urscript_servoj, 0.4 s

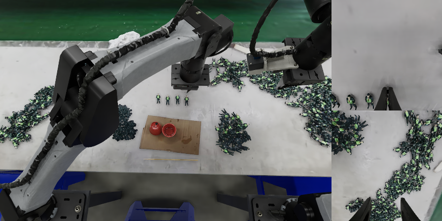R joints 5 97 79 -69 -3 -86, 313 -273 123, 5 5 -100, 100 2 6, 43. L joints -48 148 134 -76 0 -47, 335 -54 17, 0 1 -100, -1 -100 -1, 5. Camera 58 -4 548, 36 3 -93, 2 -100 -2
servoj([0.0955, 1.6849, 1.3803, -1.2086, -0.0476, -1.4971]) # right
rq_move(136) # right
servoj([-0.8313, 2.5802, 2.3377, -1.3346, -0.0047, -0.8201]) # left
rq_move(241) # left

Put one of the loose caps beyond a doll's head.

rq_move(137) # right
servoj([-0.8333, 2.5809, 2.3194, -1.3286, 0.0028, -0.8221]) # left
rq_move(252) # left
